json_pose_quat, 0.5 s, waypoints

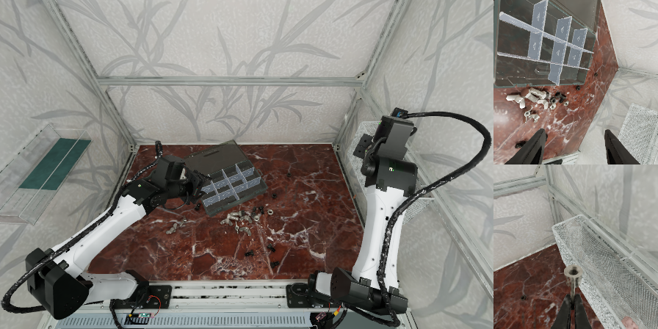R 329 -449 425, 75 -47 -46, -53 -85 -1, 3. L 314 81 232, 52 -54 -66, 48 -45 75, 56. Camera -118 -66 885, 63 0 -78, 0 -100 0
{"right": {"position": [0.329, -0.449, 0.425], "rotation": [0.138, 0.821, -0.240, 0.499], "gripper": 0.003}, "left": {"position": [0.314, 0.081, 0.232], "rotation": [0.385, 0.838, 0.357, 0.147], "gripper": 0.056}}

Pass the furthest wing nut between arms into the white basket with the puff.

{"right": {"position": [0.318, -0.497, 0.427], "rotation": [0.174, 0.804, -0.291, 0.488], "gripper": 0.000}, "left": {"position": [0.315, 0.082, 0.229], "rotation": [0.380, 0.839, 0.361, 0.145], "gripper": 0.057}}
